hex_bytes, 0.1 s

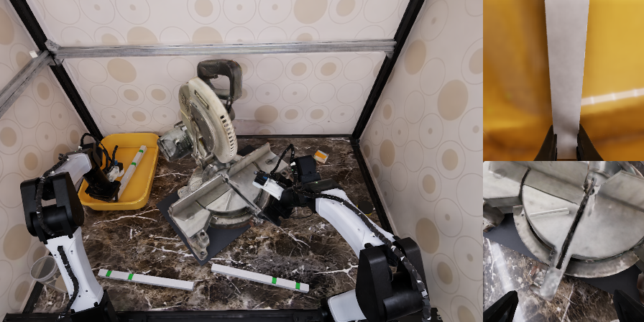R 76 736 447, -57 76 32, 44 -4 90, 96. L -486 857 536, 1 100 3, 98 0 -19, 20. Camera 882, -1 77 64, 100 1 0

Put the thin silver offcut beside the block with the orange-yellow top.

8517F98368317F47D2001800800800800800800FFF
